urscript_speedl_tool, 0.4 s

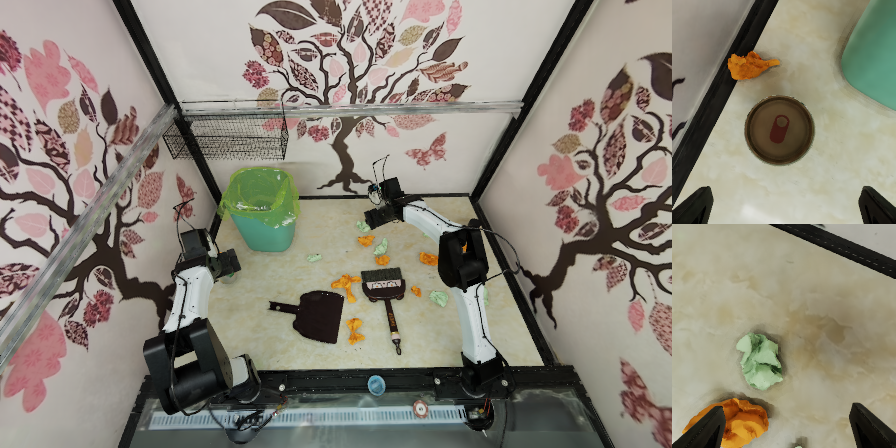R 145 795 681, -24 82 52, 89 -3 46, 82. L -382 741 434, -22 83 51, 92 0 40, 92. Camera 888, -1 77 63, 100 1 0

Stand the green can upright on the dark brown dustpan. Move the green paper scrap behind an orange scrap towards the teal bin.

speedl(in_tool([0.051, -0.014, 0.024, 0.04, 0.04, -0.04]), a=5) # right
rq_move(33) # right
speedl(in_tool([-0.001, 0.000, 0.000, 0.00, 0.00, 0.00]), a=5) # left
rq_move(0) # left
